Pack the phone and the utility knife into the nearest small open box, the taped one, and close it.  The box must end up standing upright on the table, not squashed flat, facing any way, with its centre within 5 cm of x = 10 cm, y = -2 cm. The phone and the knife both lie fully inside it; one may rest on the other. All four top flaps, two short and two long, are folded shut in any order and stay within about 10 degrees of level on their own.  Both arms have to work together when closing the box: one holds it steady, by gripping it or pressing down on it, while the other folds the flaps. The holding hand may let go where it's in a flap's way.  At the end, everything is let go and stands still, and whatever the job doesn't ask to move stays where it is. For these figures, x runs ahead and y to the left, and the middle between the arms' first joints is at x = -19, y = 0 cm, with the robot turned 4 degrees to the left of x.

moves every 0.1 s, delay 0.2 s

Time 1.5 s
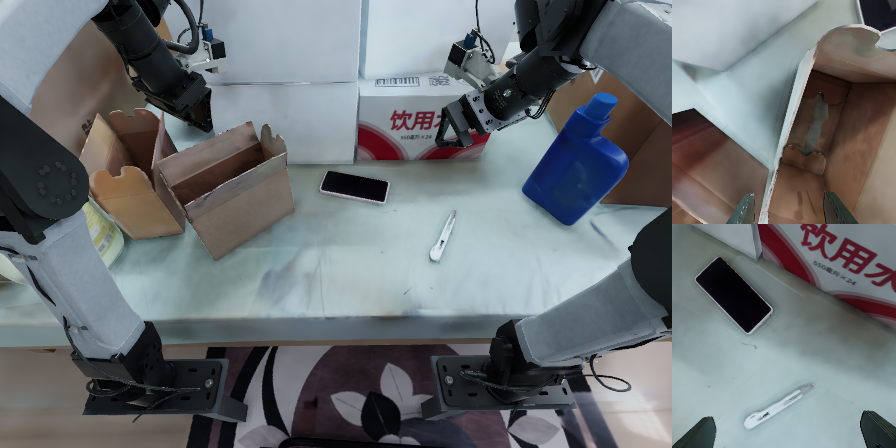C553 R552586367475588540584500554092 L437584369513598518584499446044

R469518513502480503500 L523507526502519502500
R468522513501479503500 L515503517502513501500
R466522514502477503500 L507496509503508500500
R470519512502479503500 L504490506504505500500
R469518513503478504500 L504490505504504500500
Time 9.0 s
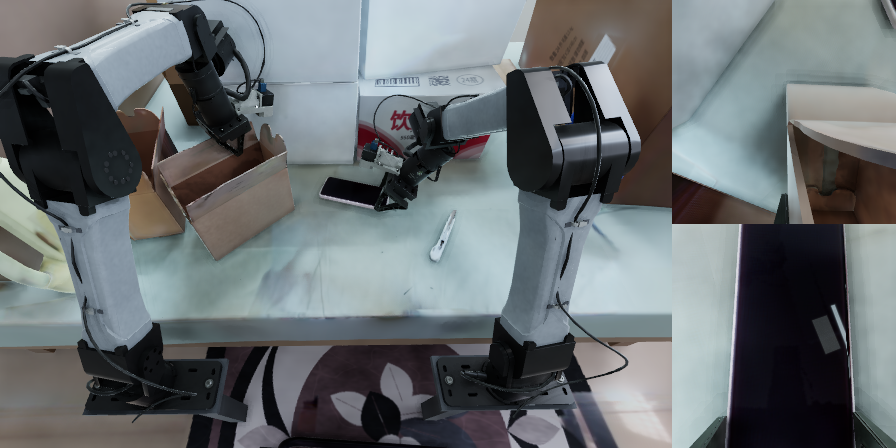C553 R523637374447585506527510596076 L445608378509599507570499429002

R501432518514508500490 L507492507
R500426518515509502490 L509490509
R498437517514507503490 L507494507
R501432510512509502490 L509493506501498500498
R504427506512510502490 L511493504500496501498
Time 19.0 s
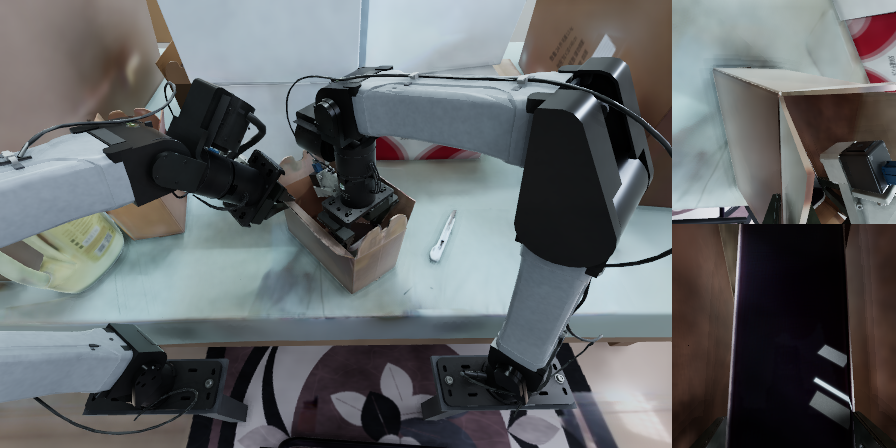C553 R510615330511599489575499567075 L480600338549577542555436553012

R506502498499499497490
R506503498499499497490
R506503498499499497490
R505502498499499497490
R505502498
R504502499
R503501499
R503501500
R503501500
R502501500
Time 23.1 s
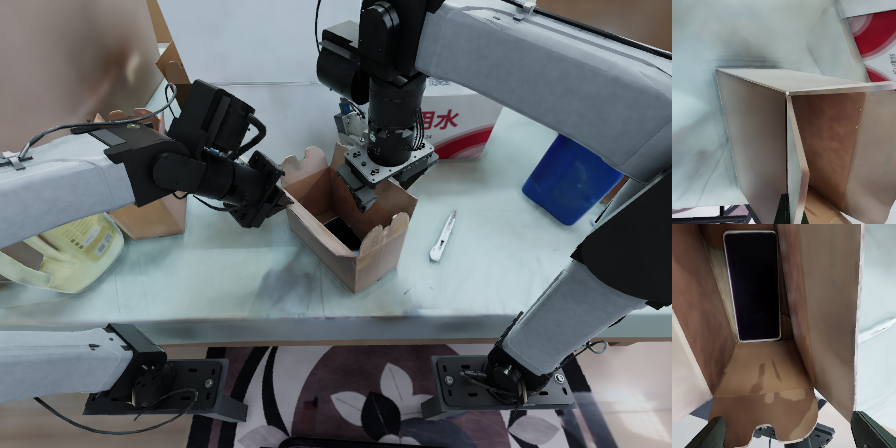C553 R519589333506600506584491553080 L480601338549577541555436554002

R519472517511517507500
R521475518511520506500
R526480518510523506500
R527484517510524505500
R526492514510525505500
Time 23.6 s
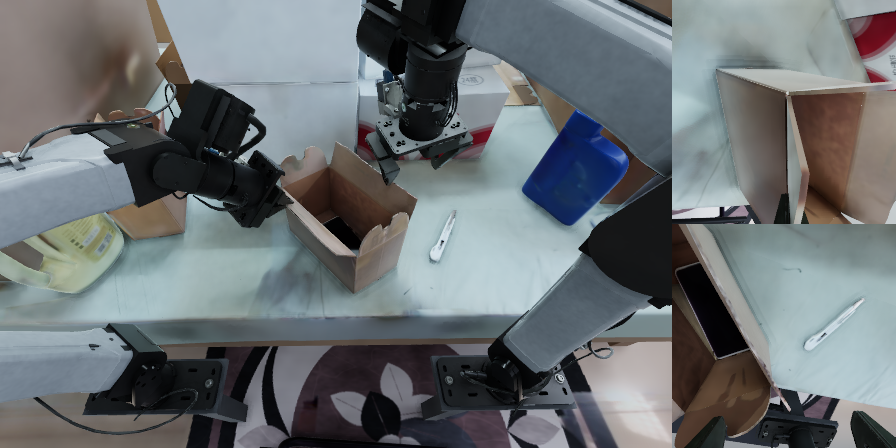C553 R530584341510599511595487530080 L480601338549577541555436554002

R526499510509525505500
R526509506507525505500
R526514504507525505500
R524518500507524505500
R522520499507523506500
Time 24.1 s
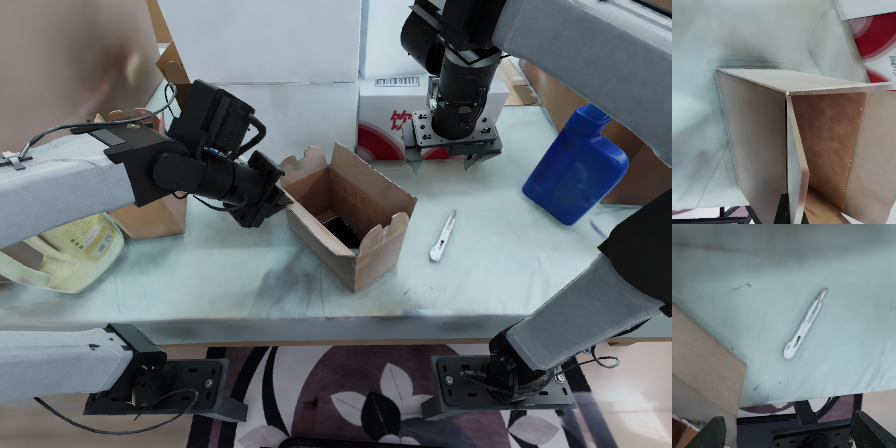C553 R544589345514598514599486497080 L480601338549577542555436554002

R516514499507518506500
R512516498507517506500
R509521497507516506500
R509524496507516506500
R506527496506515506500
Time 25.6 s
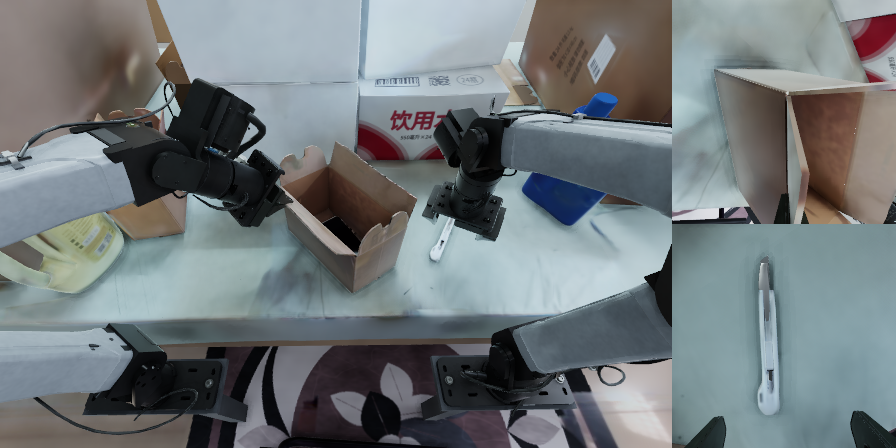C553 R560623340516598514587493451080 L480600338548577542555436554002

R493503507504500504500
R493503507503500503500
R493501506503500503500
R493499507503500503500
R493497507503500503500
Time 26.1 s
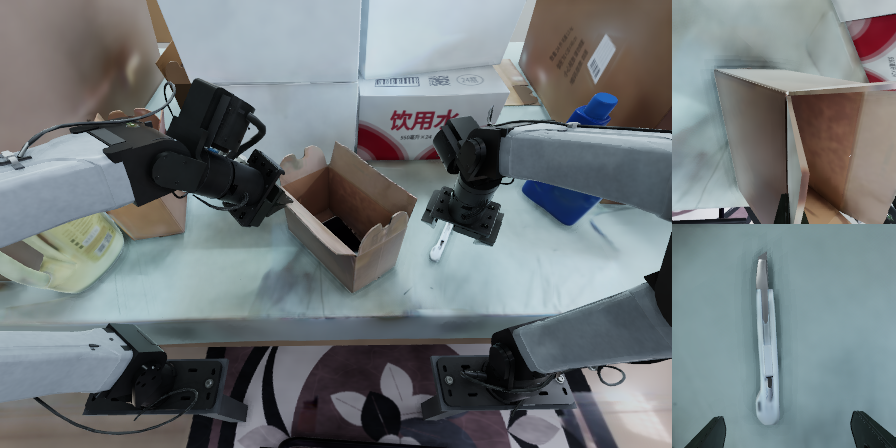C553 R560626340515598515587494451080 L480600338548577542555436554002

R493496507503500503500
R493496507503500503500
R493496507503500503500
R493496506502500503500
R494496505502500503500
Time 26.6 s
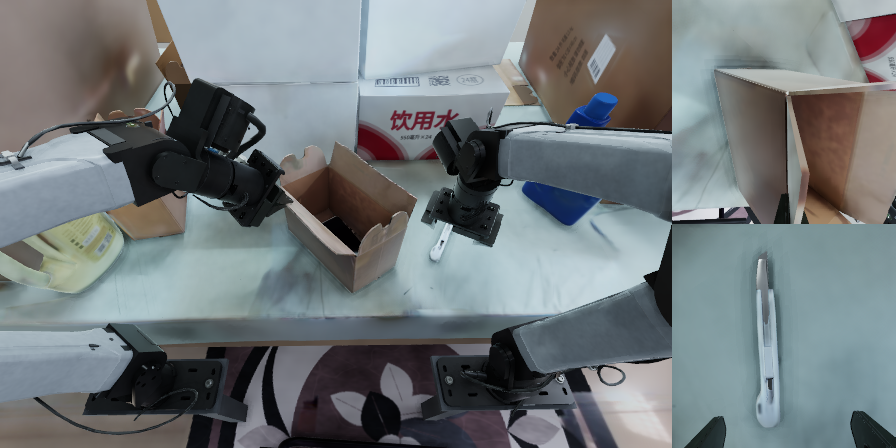C553 R560627340515598515587494451080 L480600338548577542555436554002

R495496505502500503500
R495496505
R496496504
R497496504
R498496504
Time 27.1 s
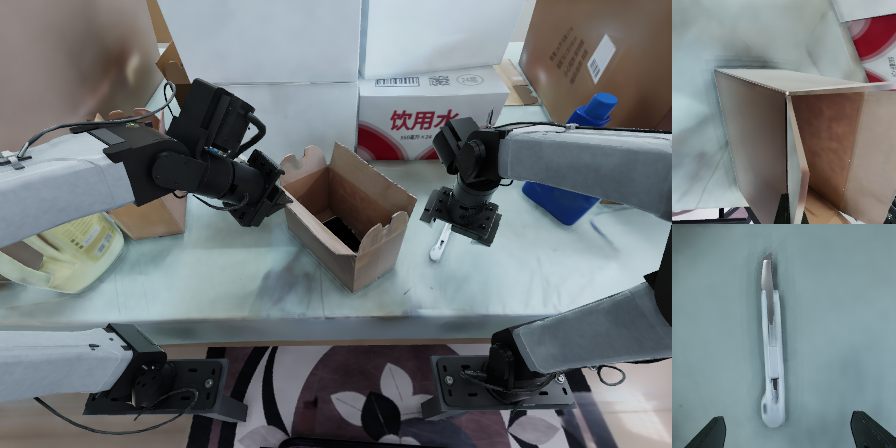C553 R559627341514598516587496450080 L480600338548577542555436554002

R499497504
R499498503
R500498501
hold
hold
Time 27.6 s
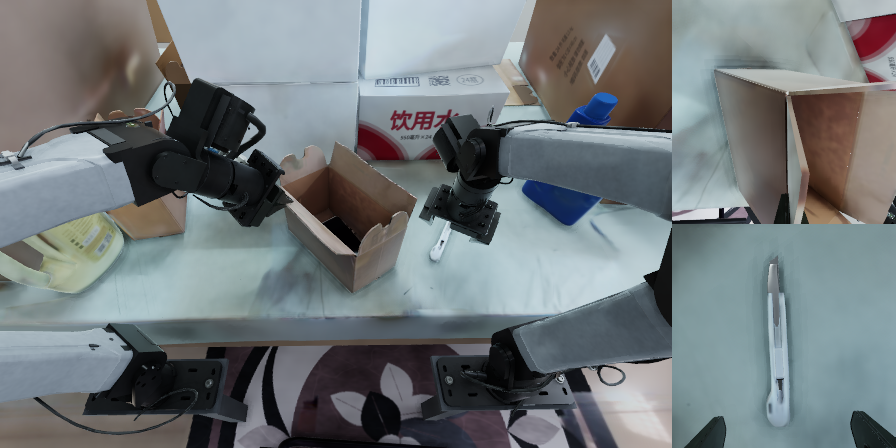C553 R558626341513598517587497450080 L480600338548577542555436554002

hold
R498504502500499500461
R496508504500499500461
R496518503499499500482
R497525499
R500524493496500499500
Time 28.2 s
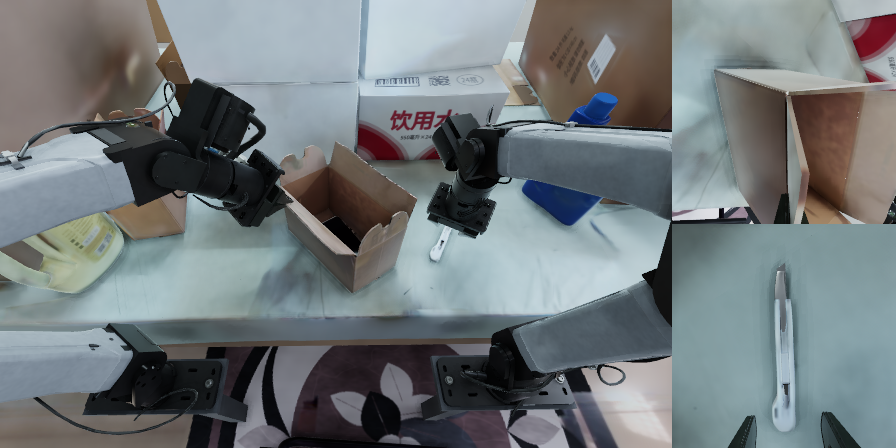C553 R558627344512597519587499450042 L480600338548577542555436554002

R502527485494500498500
R504528484494500498500
R504528484494500498500
R505524484494500498500
R505522484494500498500
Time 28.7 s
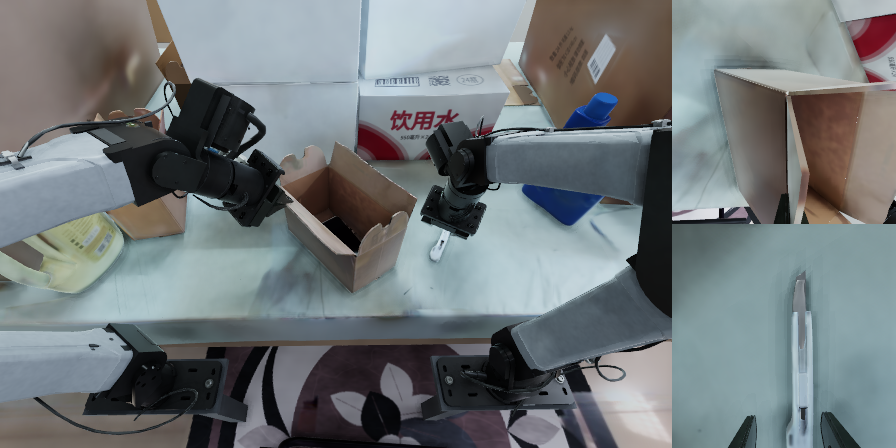C553 R556632346511597522587501451042 L480600338548577542555436554002

R506521484495500498500
R506522484495500498500
R507522483494500498500
R507522483494500498500
R507519484494500498500
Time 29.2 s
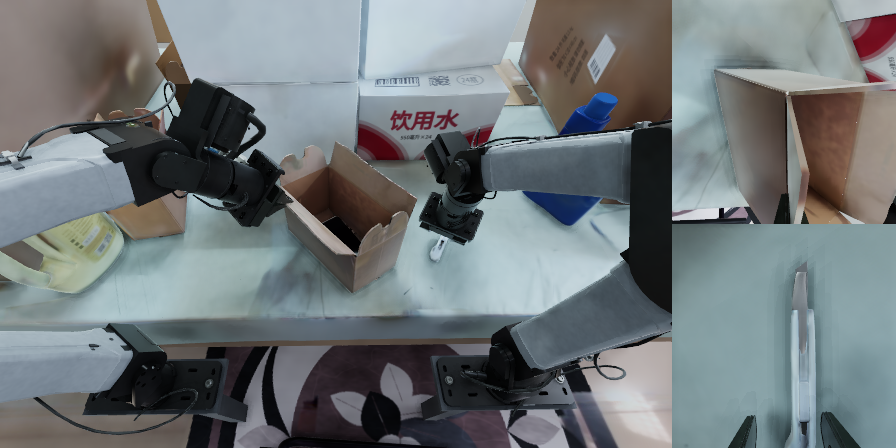C553 R556636346511597522587501451042 L480600338548577542555436554002

R507516484494500498500
R506513485495500498500
R506513485495500498500
R506513485495500498500
R505510489496500499500
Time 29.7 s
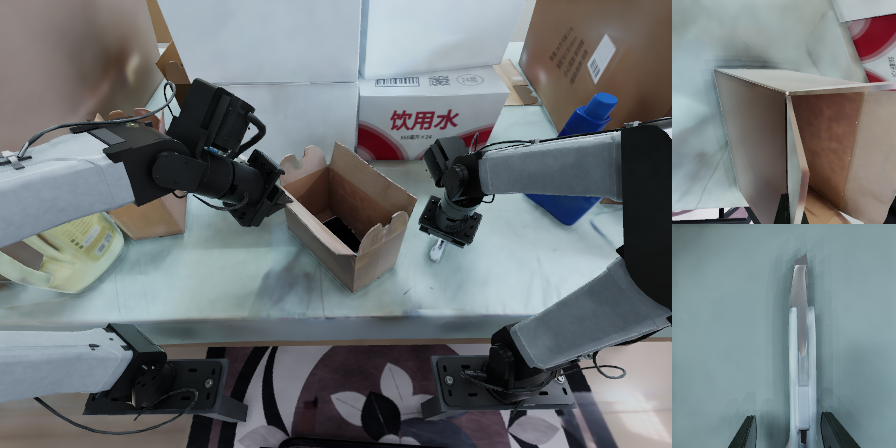C553 R557638345511597521587500451042 L480600338548577542555436554002

R503505494
R503503496
R503504496
R503504496498500499460
R503504496498500499460
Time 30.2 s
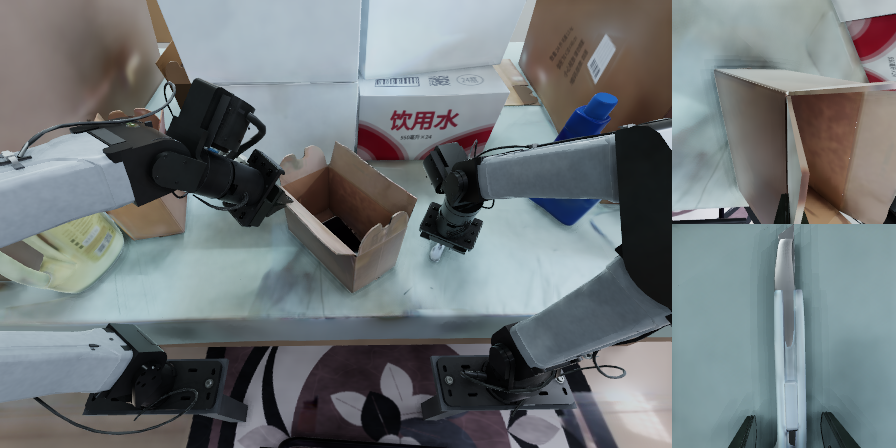C553 R557640343512598519587499451042 L480600338548577542555436554002

R502503495498500499481
R502504495498499499481
R502504496498500499481
R502495496
R502487496
R501470498
R499453504502499501490
R491433523507494503490
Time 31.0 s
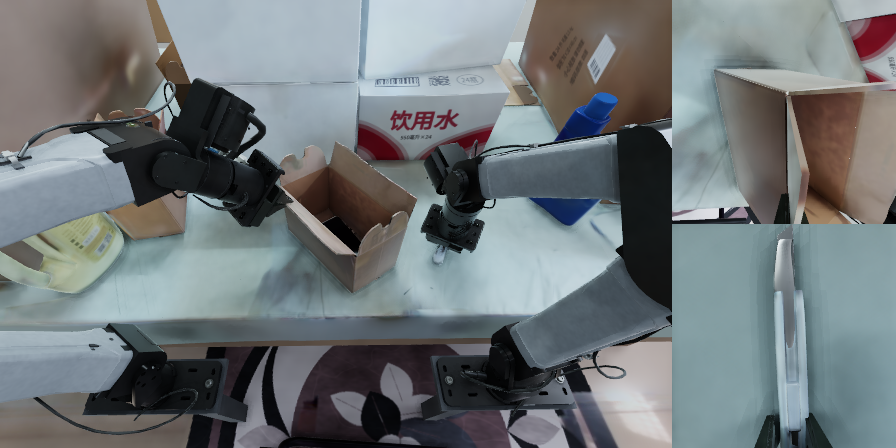C553 R558640340514598513587494451019 L480600338548577542555436554002

R484420540512488506490
R485439536512489505490
R482442535511486506490
R479439534507484505490
R471430545509481507490
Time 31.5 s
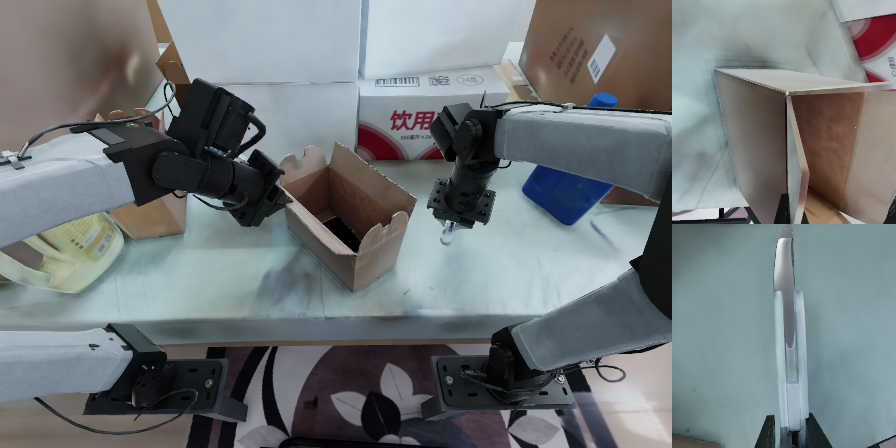C553 R557622343512599511591493459019 L480600338548577542555436554002

R467431548509479507490
R463436542508478507490
R458436539508476507490
R451438532509476507490
R445440527509476507490
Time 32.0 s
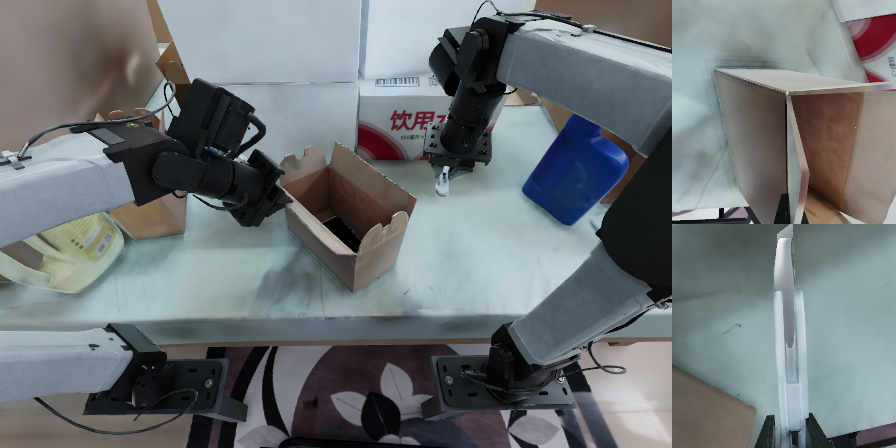C553 R548600357504599515598499479019 L480600338548577542555436554002

R445451515508479506490
R447460507507482506490
R450467500506485505490
R464473501506490504490
R464478496506492504490
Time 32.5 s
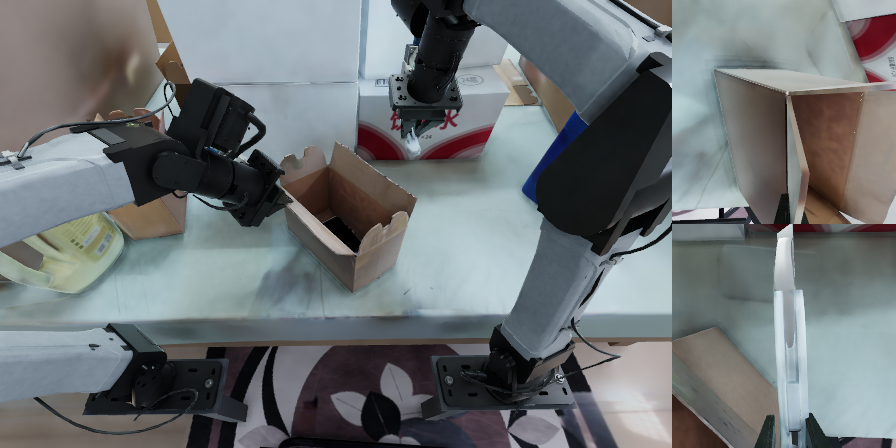C553 R530584365495598519600504506019 L480600338548577542555436554002

R462480490505492503490
R454479486505491502490
R466481491505494502490
R470483489505495502490
R472485483505494501490
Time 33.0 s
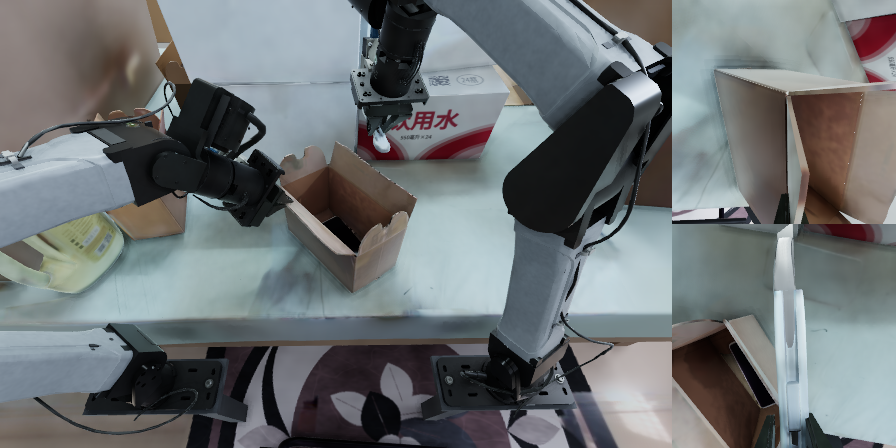C553 R514580361491598519598505521019 L480600338548577542555436554002

R465484476505492501490
R472484467505488500490
R484483463505486500490
R495483467504488500490
R503482470506484501490
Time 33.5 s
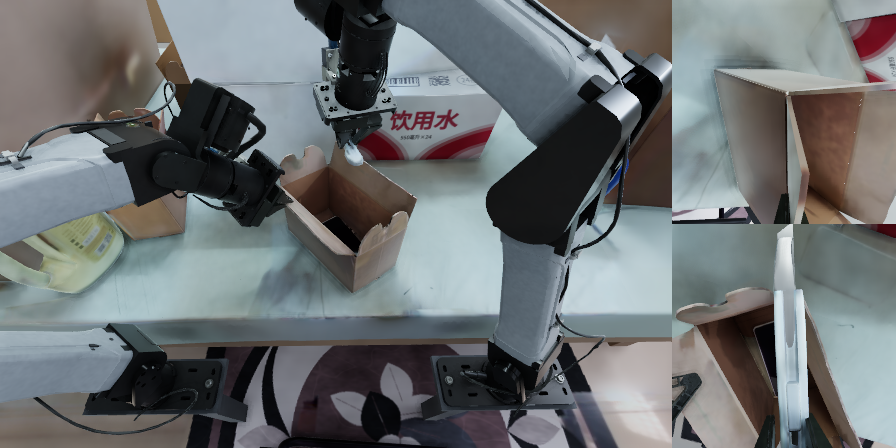C553 R503581351491598517594503534019 L480600338548577542555436554002

R508484472506480501490
R510490474506476501490
R508493477505475501490
R504492483505480502490
R499493488504486504490
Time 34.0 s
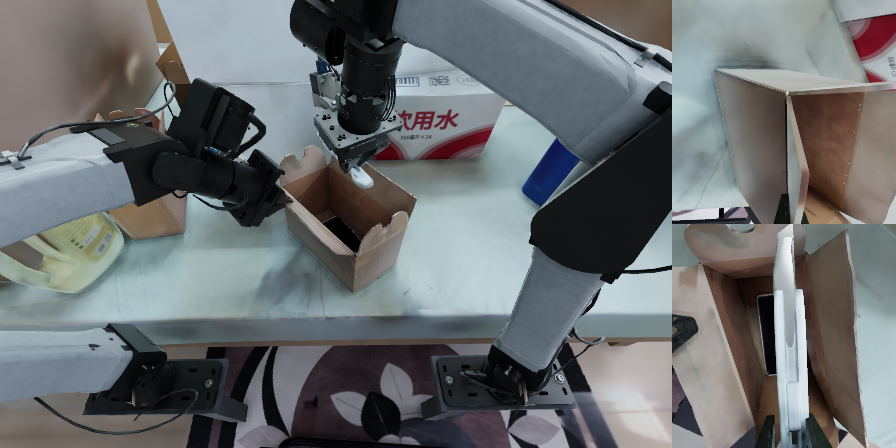C553 R505583341493599514585499553019 L480600338548577542555436554002

R496494491504491505490
R496494491504494505490
R497493492504495505490
R496491492504496505490
R496490492504496506490
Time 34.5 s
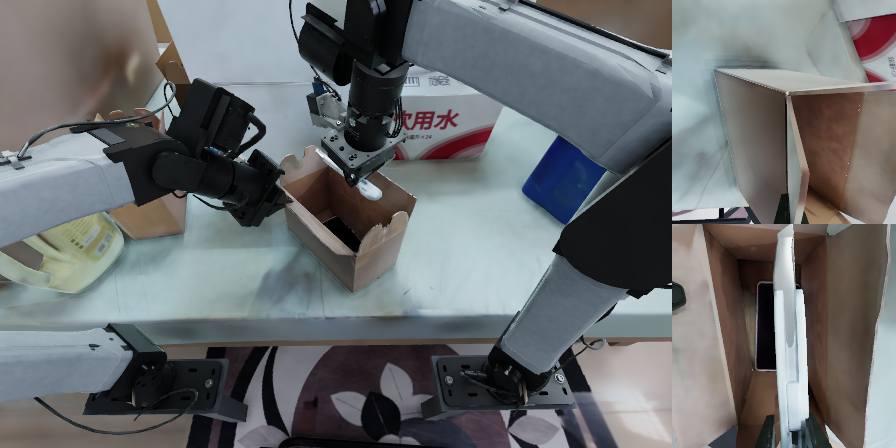C553 R506588339493599514577497563019 L480600338548577542555436554002

R496491493504497506490
R496490493503497505490
R496486493503497505490
R495484494504497506490
R495484494504498506490
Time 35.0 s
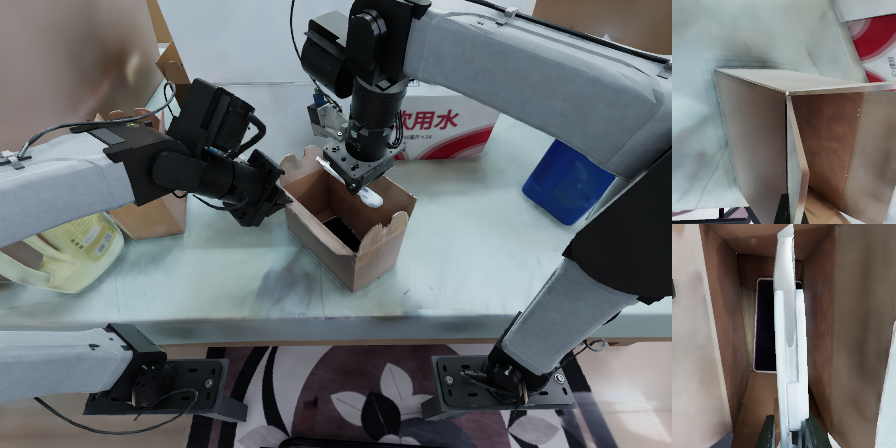C553 R507591338493599514576496565019 L480600338548577542555436554002

R495484494504498506490
R495483494504498506490
R496485495503498505490
R497491497501499503490
R497496500
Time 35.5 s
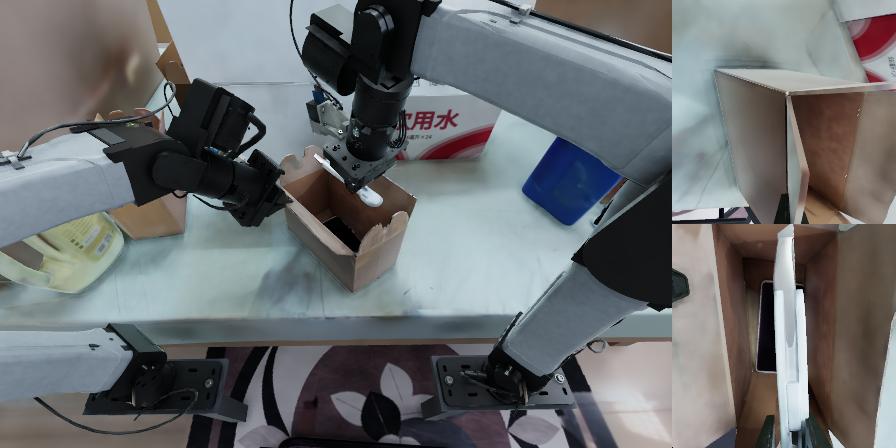C553 R506588337490598516575497566019 L480600338548577542555436554002

R497498501
R498498502
R498498502
R498498502
R499499502
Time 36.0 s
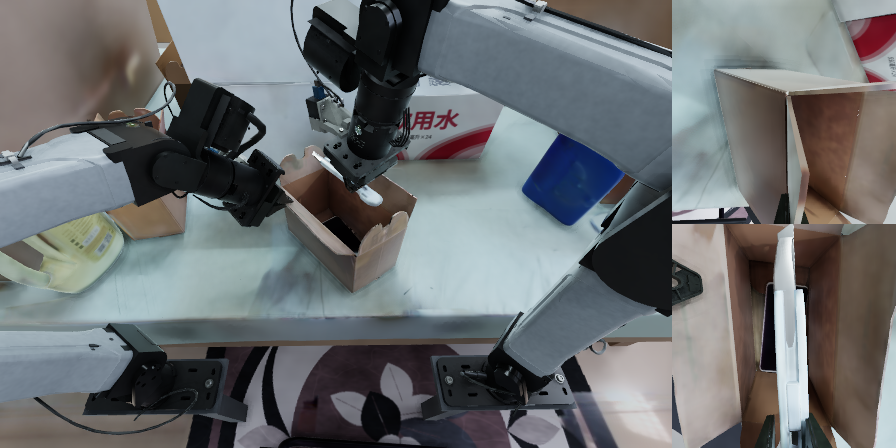C553 R506587336488598516575498566019 L480600338548577542555436554002

hold
R500502500
R500502500
R500502501
R500502501
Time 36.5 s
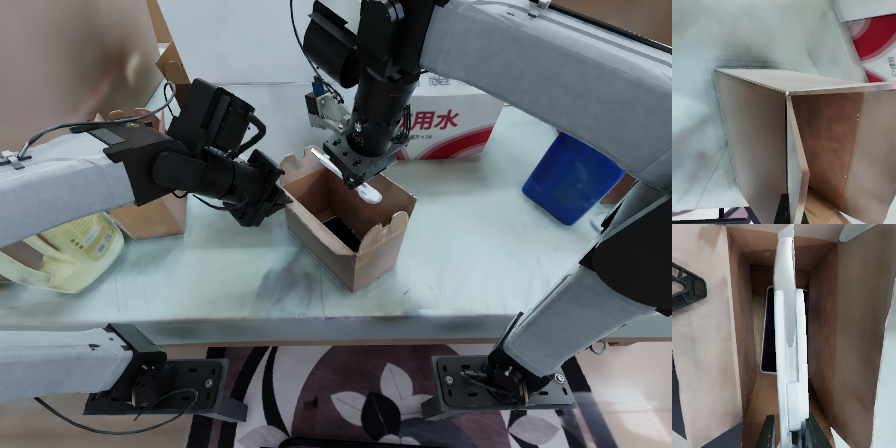C553 R506586337487598517575498566019 L480600338548577542555436554002

R500502500
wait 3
R501508500
R502516499
R503531498496500496490
R507542494492500493490
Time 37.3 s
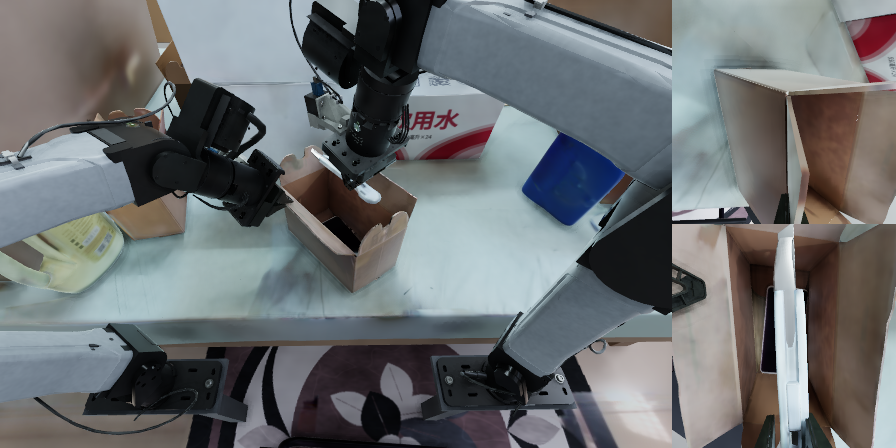C553 R505587337487598517575498567019 L480600338548577542555436554002

R505538496493500493490
R504544497493500494490
R504547497494500495490
R506541496495500496490
R507542495496500496490
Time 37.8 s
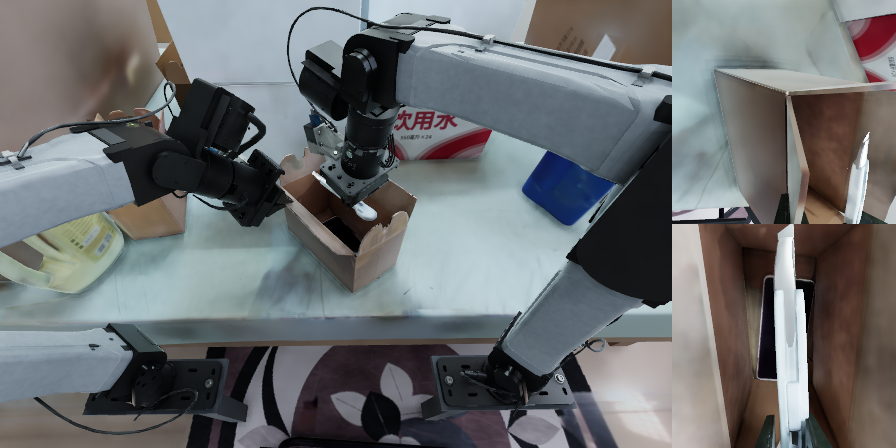C553 R505600337492599511574498567019 L480600338548577542555436554002

R506545496497500498490
R507539495497500497490
R508540494497500497490
R507539495498501498490
R508534494497501497490
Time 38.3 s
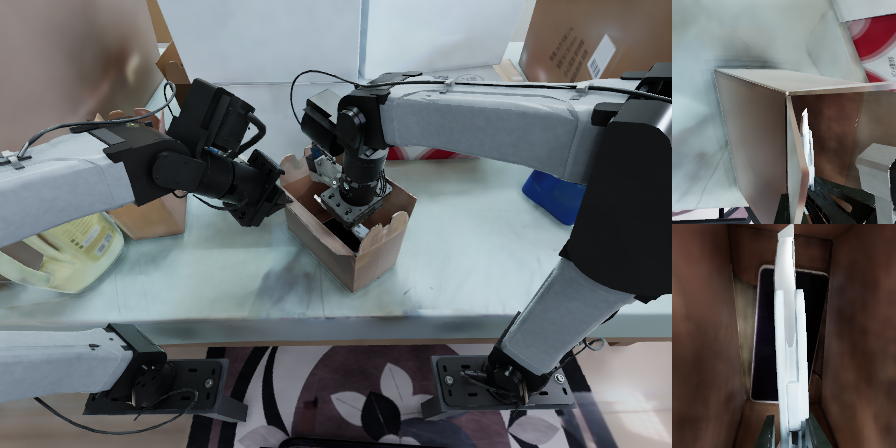C553 R505614337494599510574498567019 L480600338548577542555436554002

R509532493496501496490
R507528495498501498490
R508528495498501498490
R509523493497501497490
R508521494497501497490
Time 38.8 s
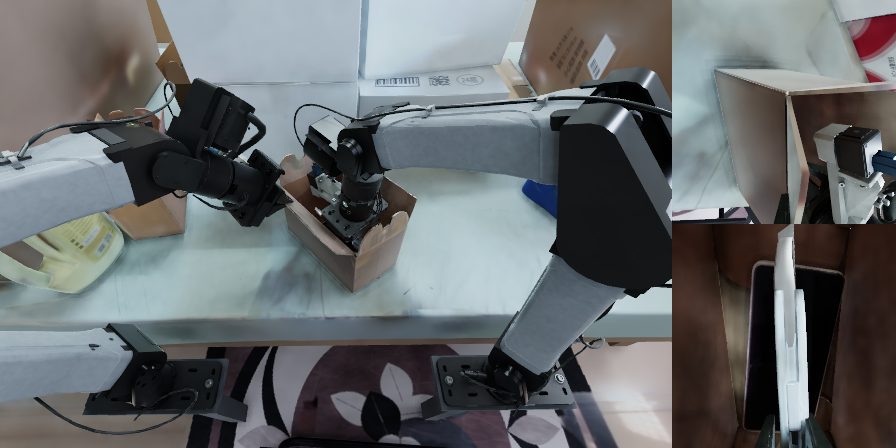C553 R505624337493599510574498567019 L480600338548577542555436554002

R507519495
R508519495
R508519494498501498490
R508519494498501498490
R509519494498501498490
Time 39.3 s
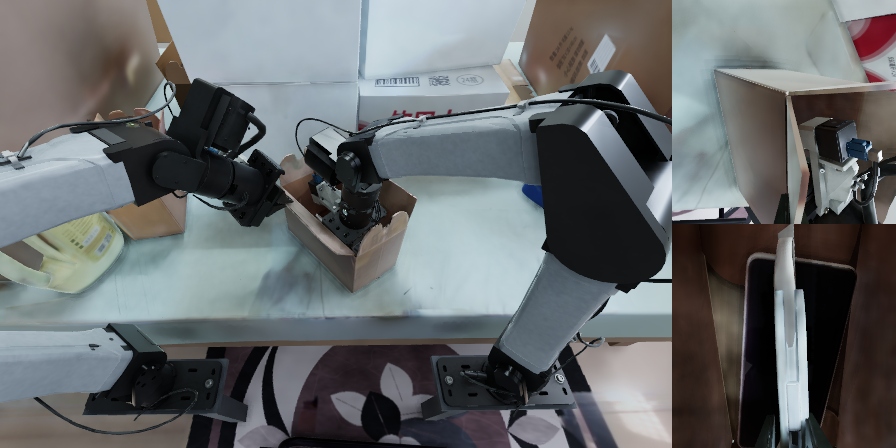C553 R505629337494599509574498567019 L480600338548577542555436554002

R509517494497501498490
R509514494497501498490
R508511494498501498490
R508510494
R508510495498501498490
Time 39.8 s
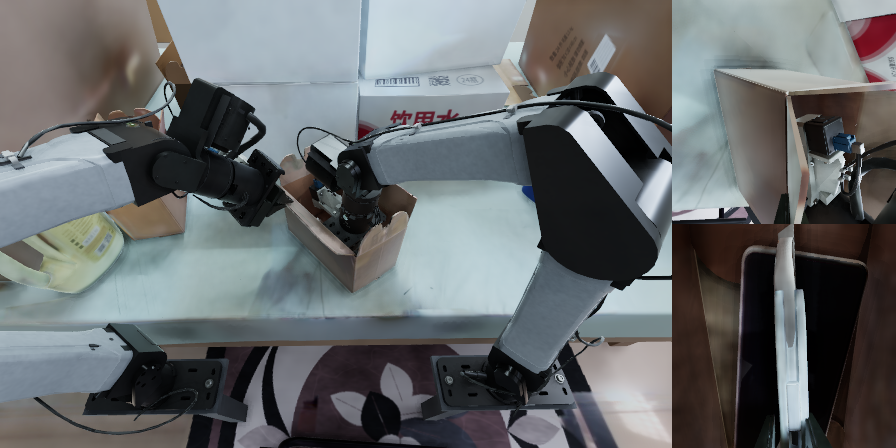C553 R505632337494599509574498567019 L480600338548577542555436554002

R508509495
R506507496
R504504498
R502502500
hold
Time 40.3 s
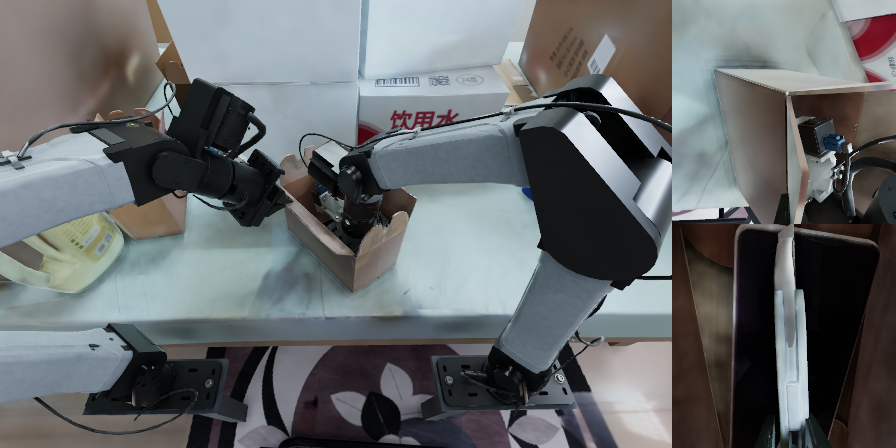C553 R506634335495600508574498567019 L480600338548577542555436554002

hold
R501501500500500500514
R501500500500500500509
R501500500500500500507
hold
hold
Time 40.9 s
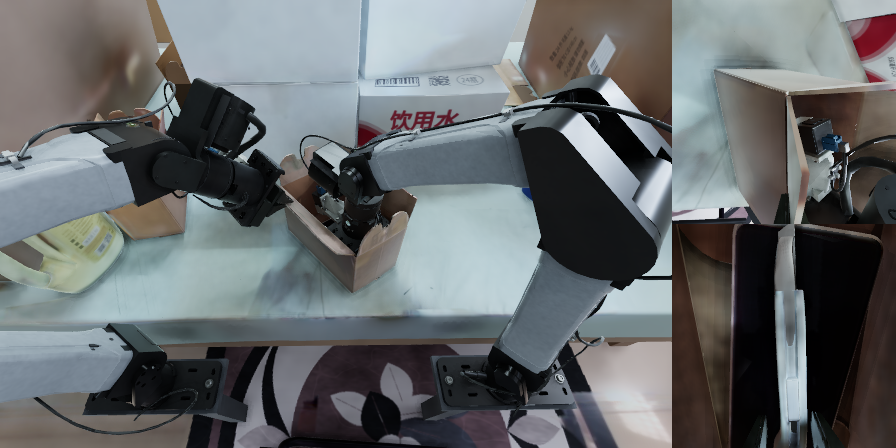C553 R506634335495600508574498567029 L480600338548577542555436554002

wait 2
R500488500
R499477500
R497453502
R490429510505500505500
R485413514508500508500
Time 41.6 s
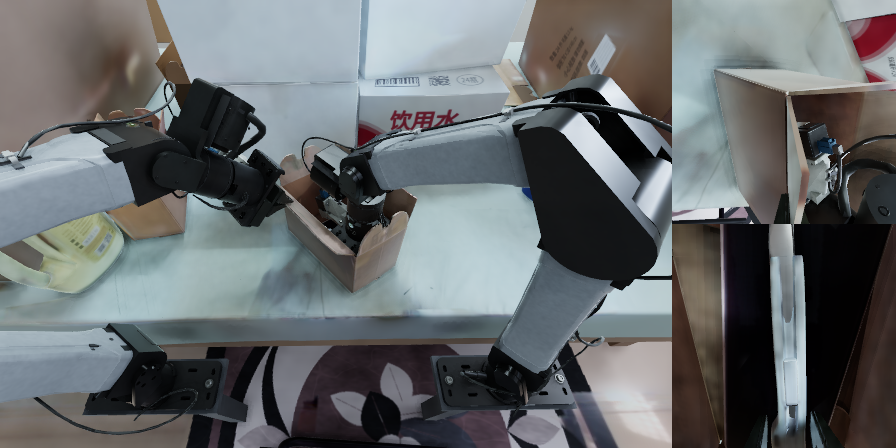C553 R510634332501600502574498567028 L480600338548577542555436554002

R486432513509500509500
R489434511509500508500
R496432503507500507500
R497419502510500509500
R505423493514500513500
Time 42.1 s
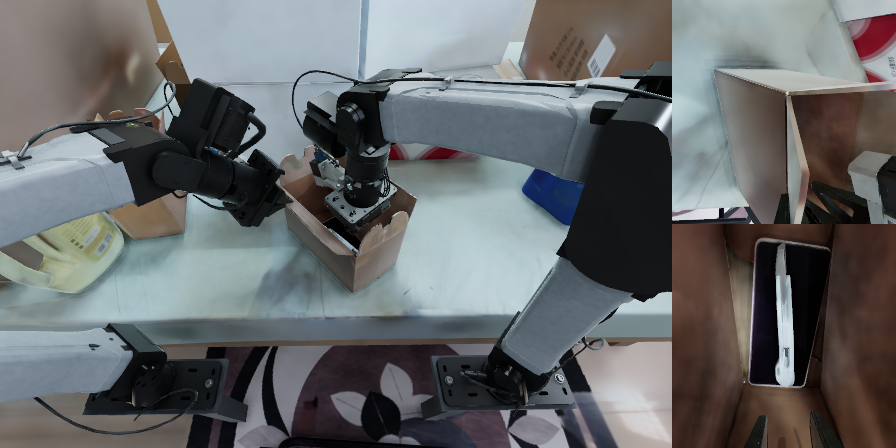C553 R508611334499600504574498567028 L480600338548577542555436554002

R515431483515500514500
R524452473513500511500
R528473468509500508500
R529490465506501504500
R519495475504500503500
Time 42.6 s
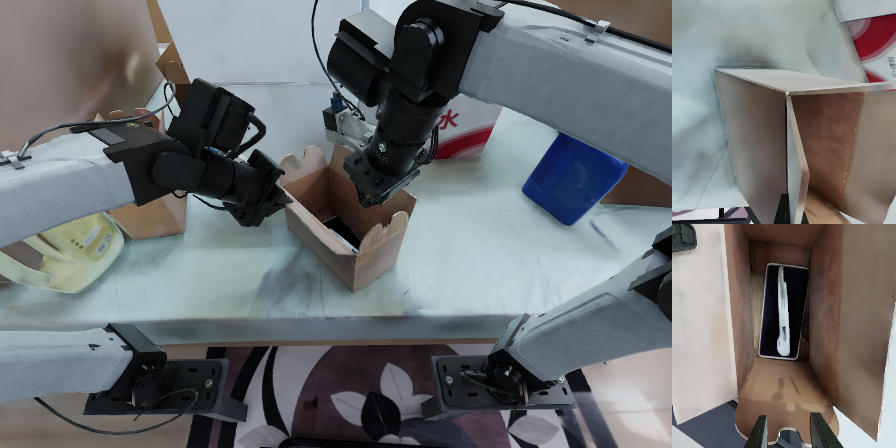C553 R513587329486597517574499567028 L480600338548577542555436554002

R515505478503500502500
R516516477
R516519477
R508517488503501501500
R501517500503502502500
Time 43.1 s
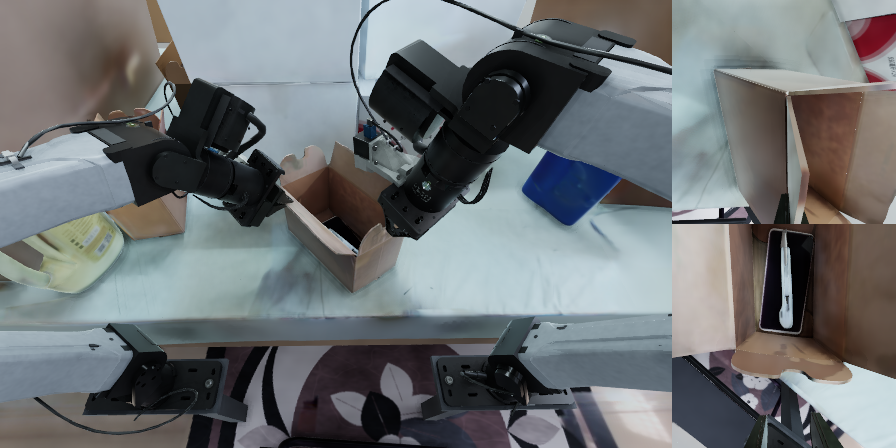C553 R522591318484597518573500568028 L480600338548577542555436554002

R491514514
R485509524
R485504523
R487504521
R486501520504499502500
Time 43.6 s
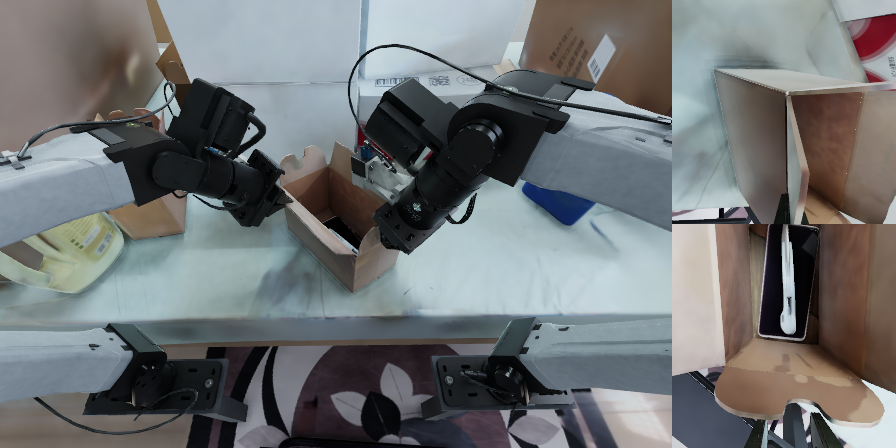C553 R520600320483597519574500567028 L480600338548577542555436554002

R486501520504499502500
R490500514503499501500
R493501510503499501500
R494501508503499501500
R496504507
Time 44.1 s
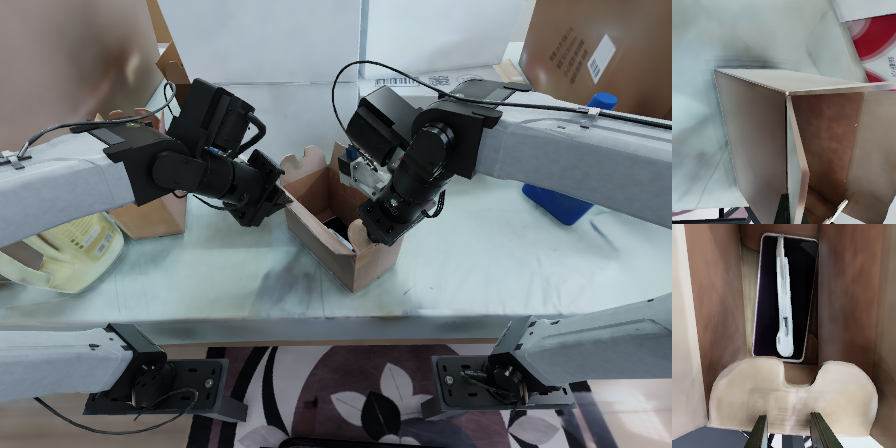C553 R516604326484597519575499566028 L480600338548577542555436554002

R499508504
R500509503
R500511503
R501513503
R503513502
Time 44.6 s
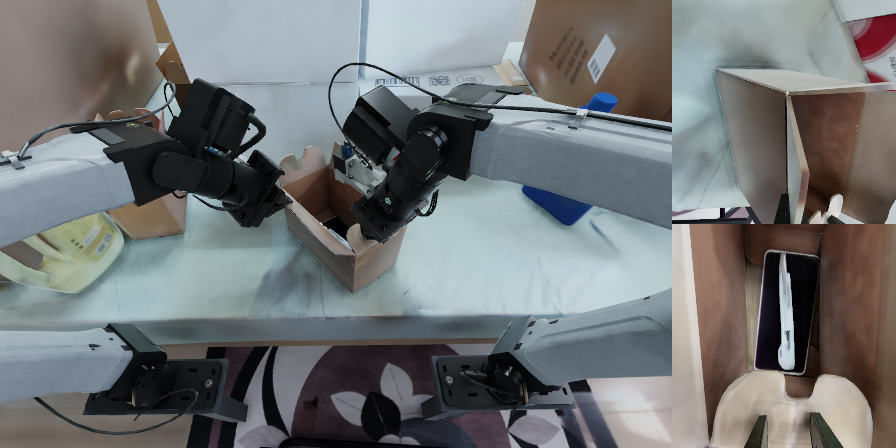C553 R513605328481596521574500567028 L480600338548577542555436554002

R504513501499500497500
R504513500499500497500
R505513499499500496500
R505513499498499496500
R505513499498499496500
